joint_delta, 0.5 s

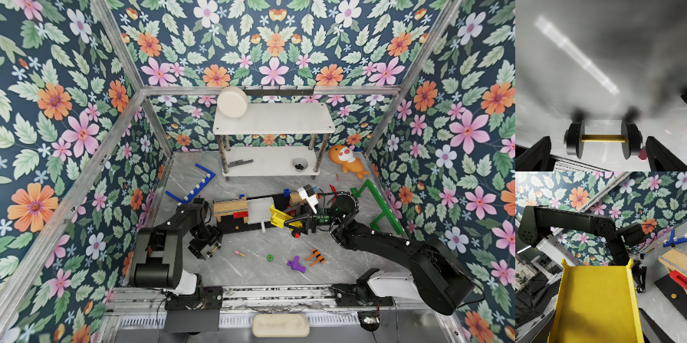R joints 31 74 27 50 -62 39, 196 -20 255, -4 100 2, 80 4 -59, 68. L joints -2 85 41 -55 13 -49, 174 265 32, -18 -20 -96, 75 -66 0, 86. Camera -125 84 908, 63 -1 -78, -2 -100 0

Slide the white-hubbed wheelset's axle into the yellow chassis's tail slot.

R500500500500500500484 L490509481540504488502
